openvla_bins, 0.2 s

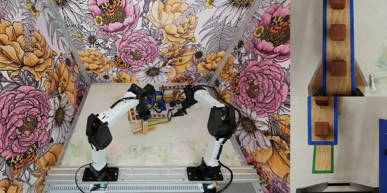R 186 115 879, -68 56 47, -25 -79 57, 47. L 3 127 793, 17 61 77, 26 73 -63, 31. Camera 866, 1 -64 -77

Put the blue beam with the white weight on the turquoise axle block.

128 128 127 128 128 128 4 128 128 128 128 128 128 0
